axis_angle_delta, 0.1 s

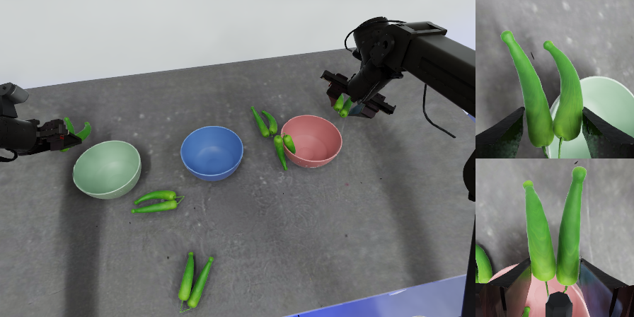R 522 -306 116, 35 2 -94, -60 -76 -24, 41. L 531 332 117, 41 -44 -80, -29 -90 34, 47. Camera 75 35 607, 57 -11 -81, -18 -98 0

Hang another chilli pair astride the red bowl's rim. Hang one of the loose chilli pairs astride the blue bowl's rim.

right position: -5.5 2.0 3.0; rotation: 0.77 0.44 -0.47 19.3; gripper: 0.0
left position: -3.1 -5.6 2.8; rotation: -0.51 0.73 0.46 13.0; gripper: 0.4
